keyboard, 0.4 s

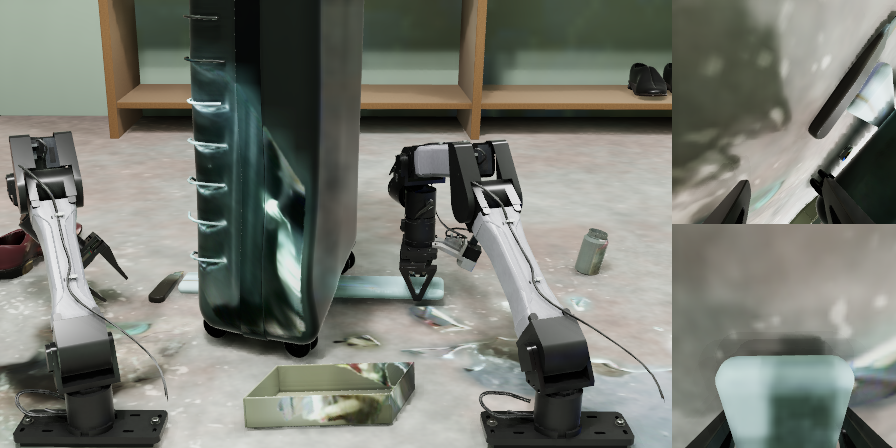R 156 640 1483, 1 100 -1, -11 -1 -99, 69. L -413 620 1442, 66 75 8, 65 -62 43, 53. Camera 663, 0 33 94, 100 0 0

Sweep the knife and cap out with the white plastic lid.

R> d27 f2 s10 x5 L> x1
